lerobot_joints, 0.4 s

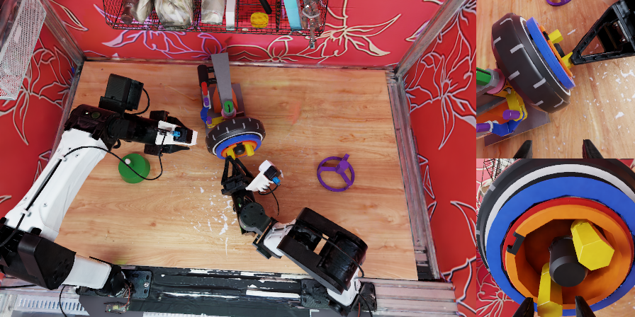R joints 57 112 32 82 37 58, 323 -5 132, 95 31 2, 18 -47 -86, 34. L joints -14 94 87 -57 38 81, 342 112 221, 19 -68 -71, -93 11 -35, 37. Camera 24 -38 890, 38 2 -93, 5 -100 -1
{"right_j1.pos": 57.0, "right_j2.pos": 112.3, "right_j3.pos": 32.4, "right_j4.pos": 81.8, "right_j5.pos": 37.3, "right_j6.pos": 58.5, "right_grip.pos": 36, "left_j1.pos": -14.0, "left_j2.pos": 94.1, "left_j3.pos": 86.6, "left_j4.pos": -56.7, "left_j5.pos": 38.0, "left_j6.pos": 81.5, "left_grip.pos": 39}

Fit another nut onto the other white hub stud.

{"right_j1.pos": 57.1, "right_j2.pos": 112.3, "right_j3.pos": 32.7, "right_j4.pos": 81.5, "right_j5.pos": 37.7, "right_j6.pos": 58.3, "right_grip.pos": 35, "left_j1.pos": -14.0, "left_j2.pos": 94.1, "left_j3.pos": 86.6, "left_j4.pos": -56.7, "left_j5.pos": 38.0, "left_j6.pos": 81.5, "left_grip.pos": 40}
